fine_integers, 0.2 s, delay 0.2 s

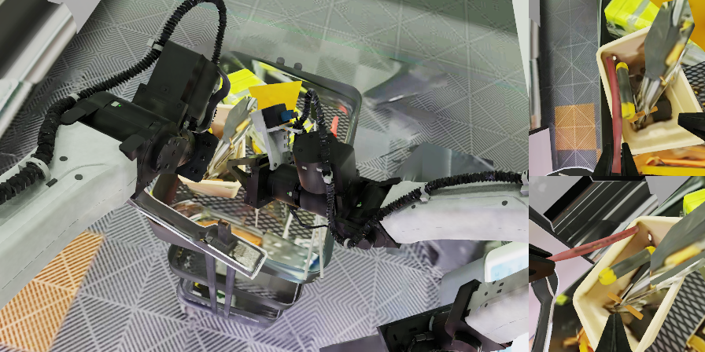R 334 -25 104, 67 60 -44, 39 -79 -47, 0. L 358 49 152, 50 -19 -85, -57 -81 -15, 9. Camera 49 76 639, 42 -24 -88, -27 -95 13
33385,-2543,10442,-22267,-1927,-11202,0,35794,4932,15168,28369,-9706,8657,895

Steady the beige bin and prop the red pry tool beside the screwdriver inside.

33158,-2665,9945,-22477,-1902,-11003,0,35967,5160,13917,28561,-9834,8321,0
